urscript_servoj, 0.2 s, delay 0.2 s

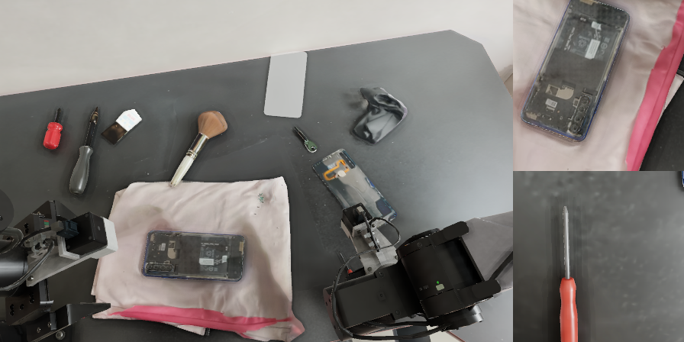R joints 97 90 53 -54 11 84, -5 -155 38, 19 -1 -98, 23 -97 5, 31. L joints -69 38 43 -59 8 11, 53 214 162, 8 -58 -81, -99 -14 1, 92. Camera -80 32 667, 42 -7 -91, -16 -99 0
servoj([1.6994, 1.5769, 0.9196, -0.9360, 0.1977, 1.4678]) # right
rq_move(169) # right
servoj([-1.2000, 0.6642, 0.7442, -1.0263, 0.1483, 0.1905]) # left
rq_move(0) # left

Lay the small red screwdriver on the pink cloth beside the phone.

servoj([1.6759, 1.6093, 0.8972, -0.8241, 0.2002, 1.4300]) # right
rq_move(172) # right
